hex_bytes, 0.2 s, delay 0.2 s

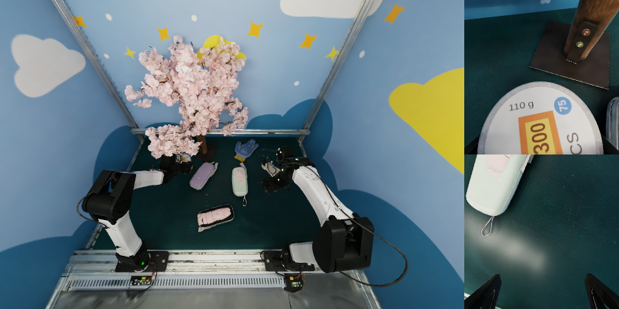R 205 655 343, -12 97 21, 87 0 50, 90. L -274 741 533, 13 63 77, 99 0 -17, 84. Camera 803, 1 78 63, 100 -2 0

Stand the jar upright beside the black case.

8008008008008008000007FD8068017F87FE7FD345
